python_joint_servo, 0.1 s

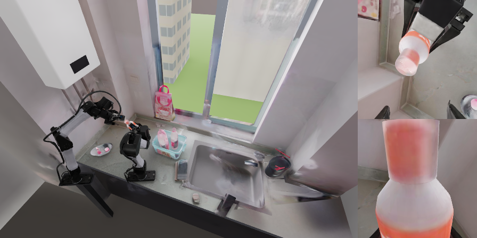R joints -10 80 18 56 -51 -28, 339 -154 194, 74 67 -5, 62 -66 41, 58. L joints -47 102 120 -76 -3 60, 289 -73 318, 40 -35 -85, -86 19 -48, 54. Camera -594 -474 1165, 72 -4 -70, -5 -100 0
right.servo_j([-0.173, 1.388, 0.322, 0.977, -0.896, -0.485])
right.gripper.move(0.058)
left.servo_j([-0.828, 1.784, 2.094, -1.330, -0.044, 1.039])
left.gripper.move(0.054)

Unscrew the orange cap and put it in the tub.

right.servo_j([-0.160, 1.369, 0.278, 1.028, -0.918, -0.523])
right.gripper.move(0.018)
left.servo_j([-0.844, 1.792, 2.063, -1.298, -0.043, 0.996])
left.gripper.move(0.055)
